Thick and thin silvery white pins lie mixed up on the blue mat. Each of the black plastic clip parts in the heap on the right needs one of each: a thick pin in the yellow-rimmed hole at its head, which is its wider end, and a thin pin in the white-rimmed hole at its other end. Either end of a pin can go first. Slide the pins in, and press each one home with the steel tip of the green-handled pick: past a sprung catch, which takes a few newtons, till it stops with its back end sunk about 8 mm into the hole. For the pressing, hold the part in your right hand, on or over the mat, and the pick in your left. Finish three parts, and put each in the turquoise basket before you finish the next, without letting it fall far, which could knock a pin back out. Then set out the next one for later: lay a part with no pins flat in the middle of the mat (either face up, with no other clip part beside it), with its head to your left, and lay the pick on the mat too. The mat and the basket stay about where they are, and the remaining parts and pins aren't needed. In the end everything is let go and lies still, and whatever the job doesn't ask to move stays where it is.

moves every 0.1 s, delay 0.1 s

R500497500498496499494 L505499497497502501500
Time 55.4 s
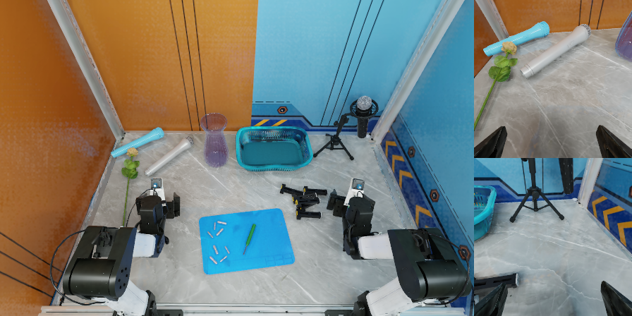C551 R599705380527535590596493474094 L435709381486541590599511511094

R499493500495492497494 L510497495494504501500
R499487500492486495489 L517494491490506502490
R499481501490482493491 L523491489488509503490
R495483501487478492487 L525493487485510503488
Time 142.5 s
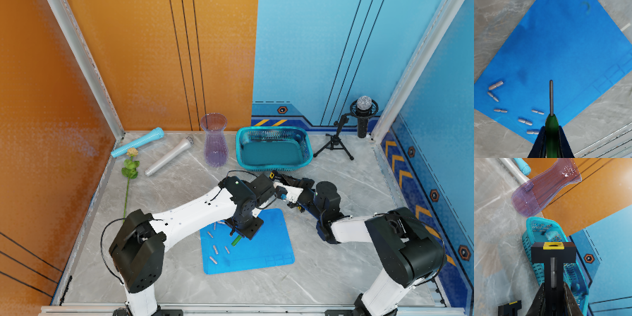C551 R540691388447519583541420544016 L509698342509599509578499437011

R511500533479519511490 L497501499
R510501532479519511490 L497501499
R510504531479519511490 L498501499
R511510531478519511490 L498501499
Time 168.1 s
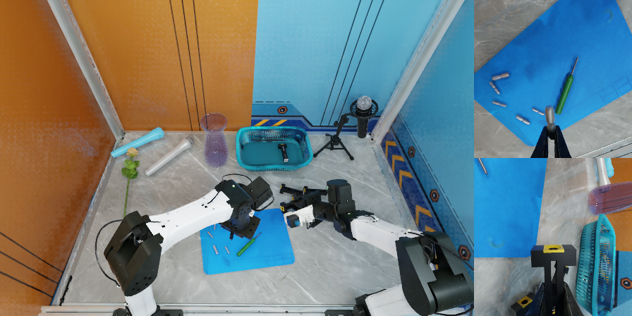C551 R548706369438556555481421559017 L507700343508599513586500449007

R470468505535488514490 L523494517500518500494
R471470503534488514490 L517498512500511500494
R472468502535489515490 L510499506500507499494
R471465498533488514490 L504499502500504499494
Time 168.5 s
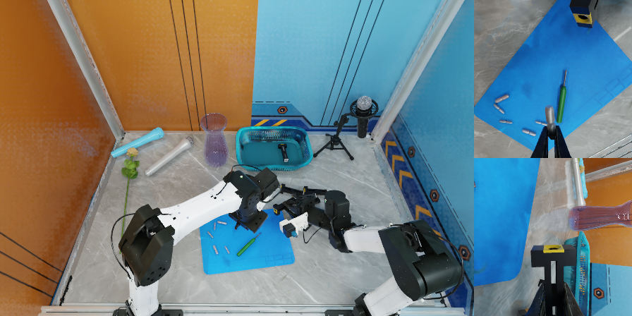C551 R542707369428537559484409537017 L512698347510599512577500436007

R471463494530488513490 L504498502
R476461495525490511490 L505498502
R479465494519492509490 L505498502
R483472492513493507490 L505498502
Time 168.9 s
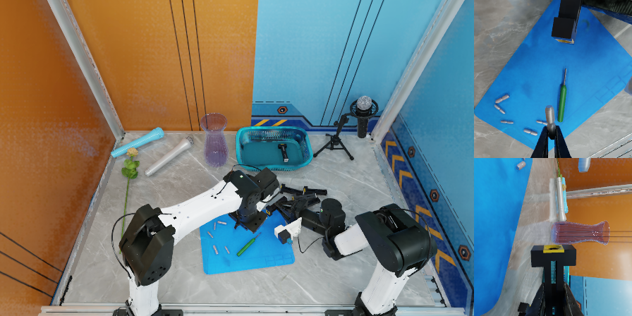C551 R535704368421519558489402517017 L512698347509599511575500434007

R484479490508494506490 L506498503
R486485490506494505490 L506498503
R487488491504495504490 L505498502
R488489491503495503490 L506498502
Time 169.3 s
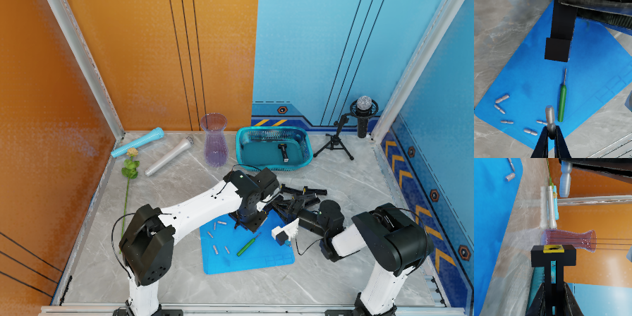C551 R531701366418513555491401510017 L512698347509599511575500434007

R488489491503495503490 L505498503
R489489492503496503490 L506498503
R492489494503496503490 L506498503
R494489496503497503490 L506498503
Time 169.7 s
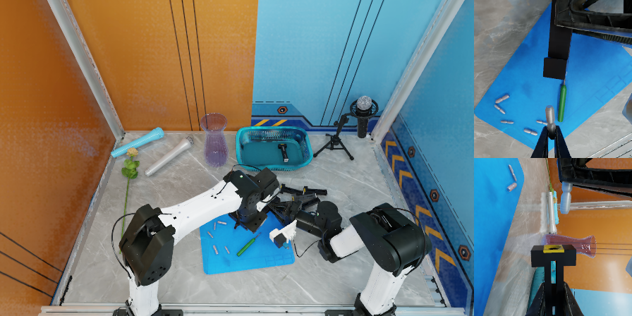C551 R528701364416513552491401510017 L512698347509599511575500434007

R496489497503498503490 L505498503
R496489497503498503490 L506498503
R496489497503498503490 L505498503
R496489497503498503490 L505498503
R496489498503498503490 L505498503
R496489497503498503490 L505498503
R496489498503498503490 L505498503
R496489498503498503490 L505498503
R496489498503498503490 L504499502
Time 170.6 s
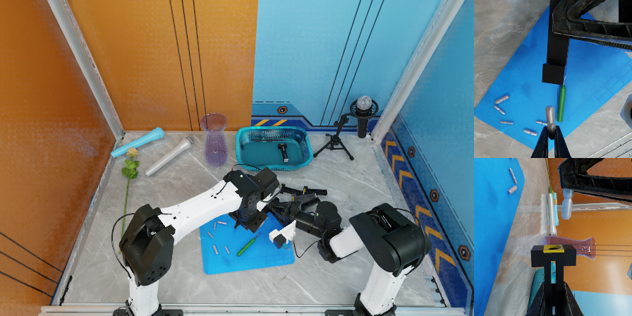C551 R528701364415513552491401510017 L512698347510599511575500434007

R497489498503499503490 L502501501
R497489498503499503490 L501502500
R497490499503499503490 L501502500
R498491499503499502490
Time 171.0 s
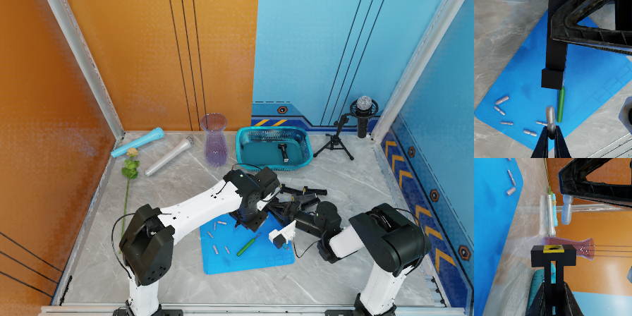C551 R528700364415512551491401509016 L512698347511599511575500434007

R498492499502499502490 L501502500
R498493499
R498493499
R498493499
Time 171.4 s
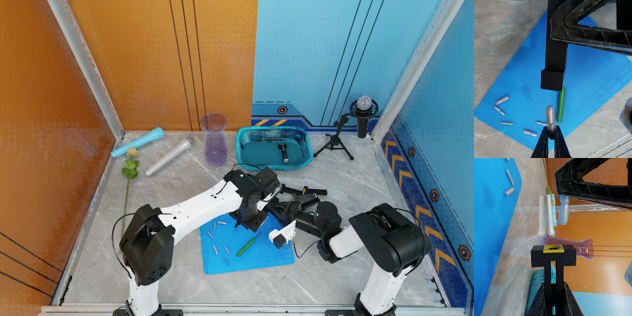C551 R527700364415512551492401509016 L512698347510599511575500434007

R498493499
R499493499
R499494500
R500495500
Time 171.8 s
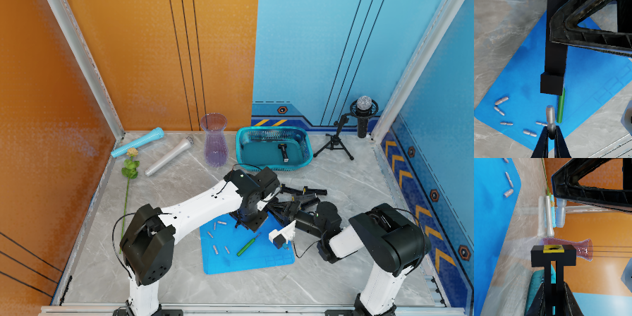C551 R527699363415511551492401509016 L512698347510599511575500434007

R500495501
R500496500
R500496501
R498496499 L500501500500505500494
R495496497501499501490 L500501499500509501494
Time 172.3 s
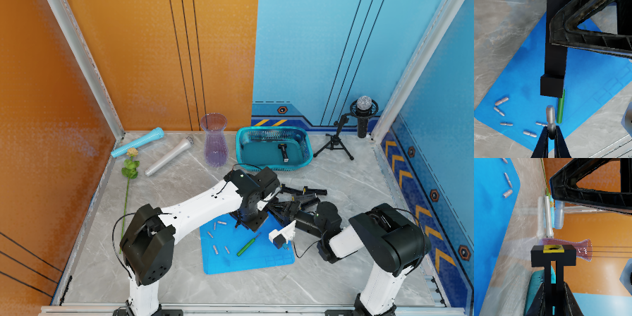C551 R527699363414511551493401509016 L513698348511599511575500434007

R496496497 L500502499499509501494
R496496497501499501490 L499501500499506501494
R496497497501499500490 L499501500499503500494
R496497497 L498499501
